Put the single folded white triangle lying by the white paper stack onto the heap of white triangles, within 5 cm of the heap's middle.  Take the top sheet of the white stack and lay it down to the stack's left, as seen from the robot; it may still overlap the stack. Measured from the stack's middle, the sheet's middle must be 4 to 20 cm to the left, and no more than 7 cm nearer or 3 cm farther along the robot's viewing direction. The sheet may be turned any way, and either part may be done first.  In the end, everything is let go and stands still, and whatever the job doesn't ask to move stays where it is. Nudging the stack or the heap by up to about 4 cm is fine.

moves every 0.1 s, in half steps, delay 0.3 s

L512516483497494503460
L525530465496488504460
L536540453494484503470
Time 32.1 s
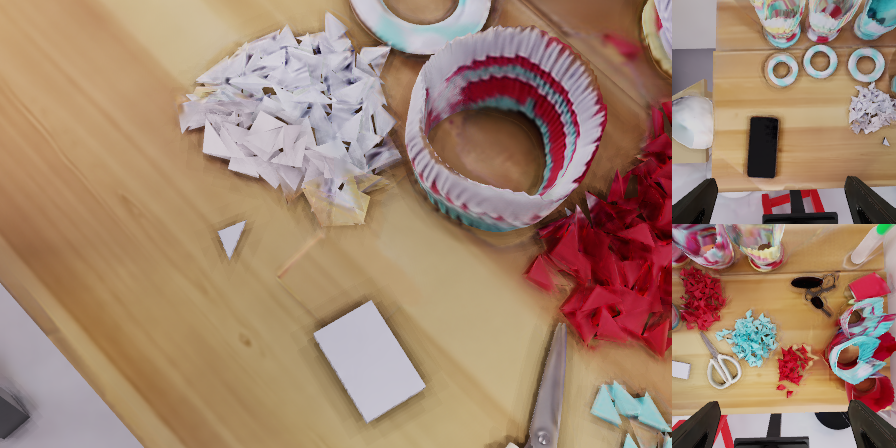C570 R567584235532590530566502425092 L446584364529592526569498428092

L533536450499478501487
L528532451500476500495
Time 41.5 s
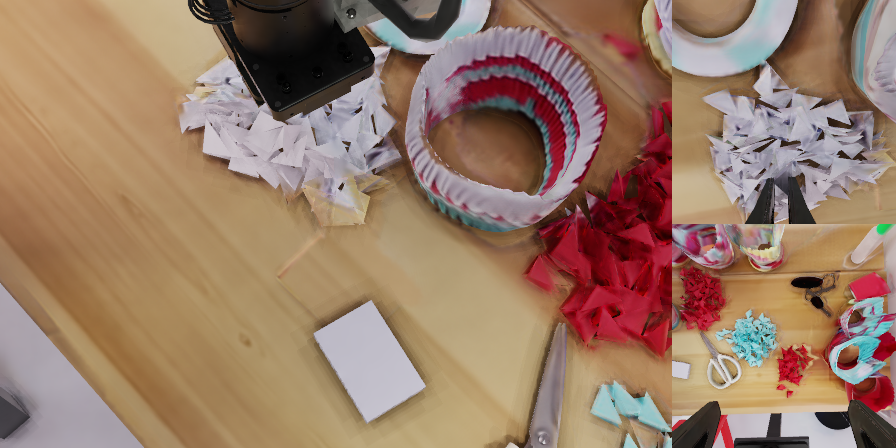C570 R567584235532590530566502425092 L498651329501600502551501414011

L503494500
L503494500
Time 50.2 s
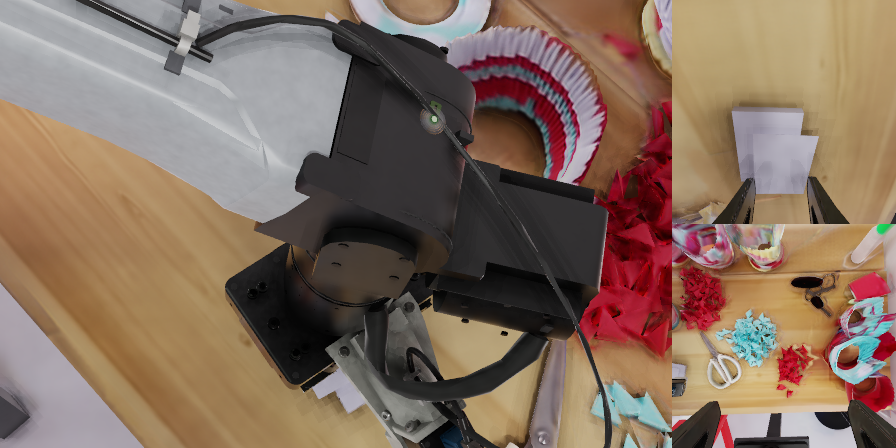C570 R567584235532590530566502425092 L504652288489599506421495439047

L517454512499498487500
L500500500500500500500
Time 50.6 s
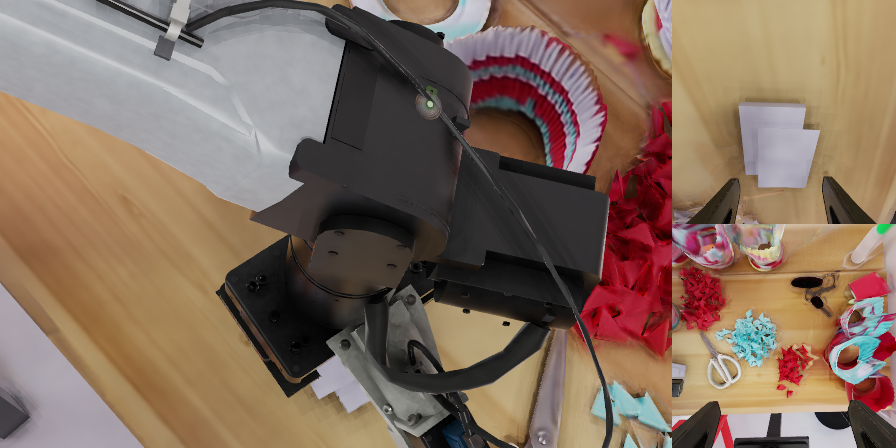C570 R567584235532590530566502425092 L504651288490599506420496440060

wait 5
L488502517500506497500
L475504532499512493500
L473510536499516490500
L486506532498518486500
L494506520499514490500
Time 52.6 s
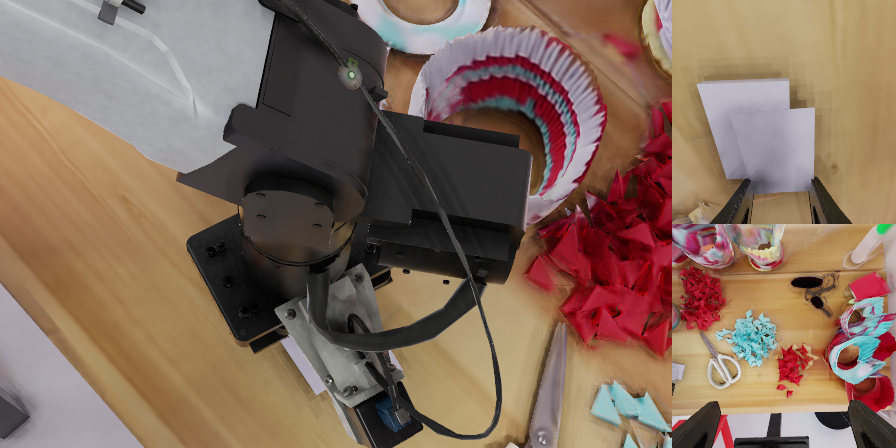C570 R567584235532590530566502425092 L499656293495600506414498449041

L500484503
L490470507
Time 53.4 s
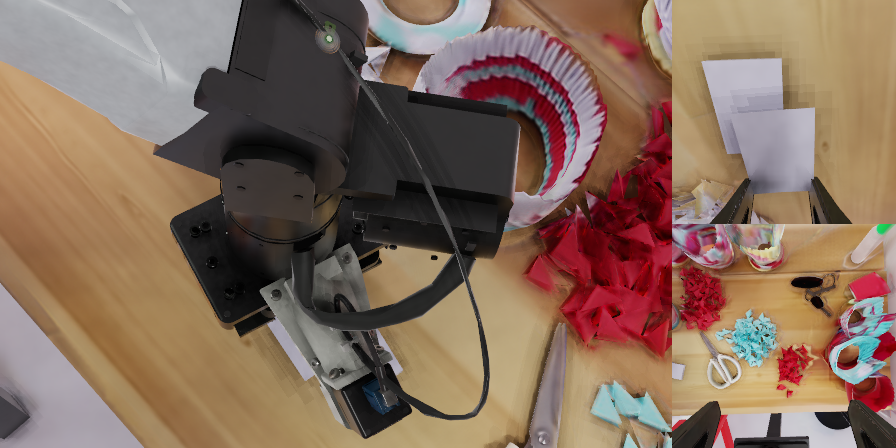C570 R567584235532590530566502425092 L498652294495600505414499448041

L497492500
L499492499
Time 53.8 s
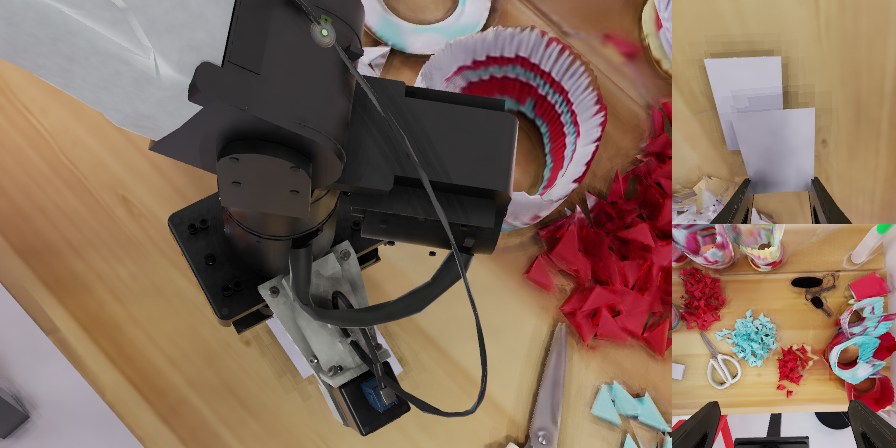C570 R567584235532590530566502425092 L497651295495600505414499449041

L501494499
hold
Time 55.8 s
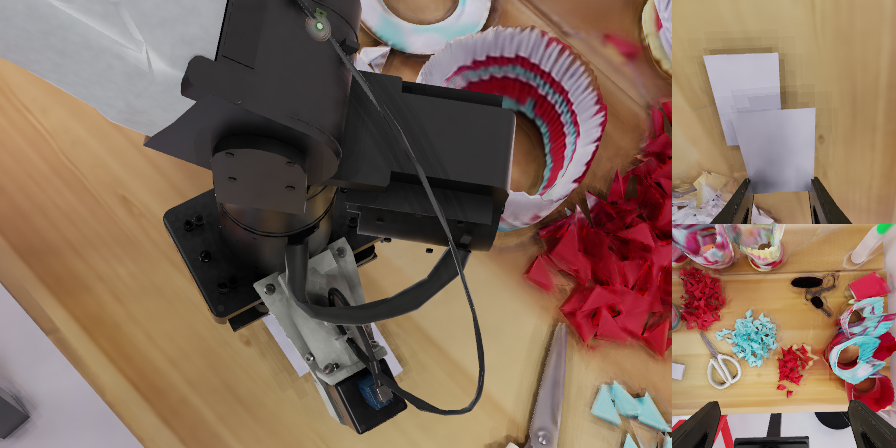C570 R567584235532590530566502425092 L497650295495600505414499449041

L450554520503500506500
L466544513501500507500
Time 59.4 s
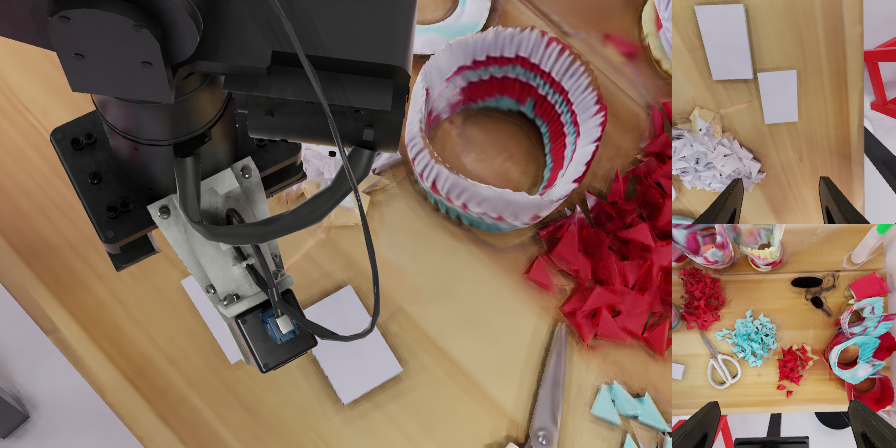C570 R567584235531590530566502425092 L486635299496600506414500449055

hold
hold
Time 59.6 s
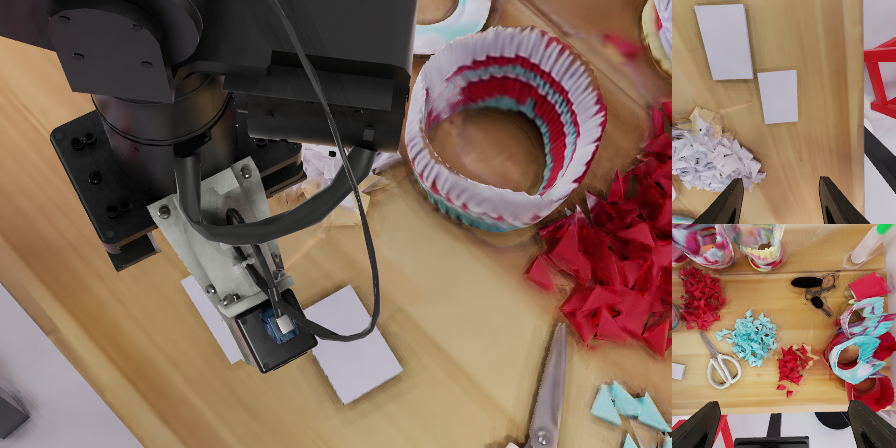C570 R567584235531590530566502425092 L486635299496600506414500449055

done
